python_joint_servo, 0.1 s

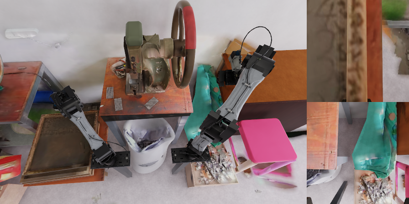R joints -41 89 110 -89 -18 -36, 268 -382 314, 47 0 -88, -1 -100 -1, 92. L joints 34 145 87 -14 -26 -52, 358 557 -117, -2 52 -86, 100 2 -1, 18. Camera -175 2 919, 50 -3 -87, -6 -100 0
right.servo_j([-0.712, 1.547, 1.916, -1.552, -0.315, -0.632])
right.gripper.move(0.092)
left.servo_j([0.601, 2.528, 1.518, -0.244, -0.450, -0.904])
left.gripper.move(0.018)

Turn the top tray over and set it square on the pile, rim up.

left.servo_j([0.635, 2.499, 1.424, -0.192, -0.459, -0.841])
left.gripper.move(0.005)
